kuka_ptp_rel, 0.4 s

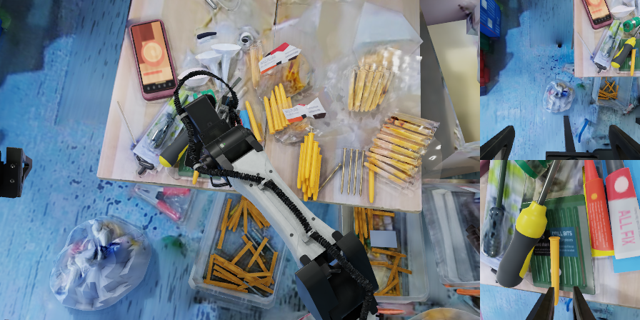R joints 44 138 123 -55 -1 48, 398 71 57, 23 25 -94, -5 -96 -27, 18. L joints 13 78 98 -85 5 11, 274 357 296, 45 1 -89, 2 -100 0, 94. Camera 106 -33 975, 31 4 -95, 13 -99 0

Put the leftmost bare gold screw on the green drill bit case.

R: PTP_REL {A1 -3.10, A2 -6.54, A3 -10.30, A4 2.72, A5 2.77, A6 1.43}
R: GRIP(16.6)
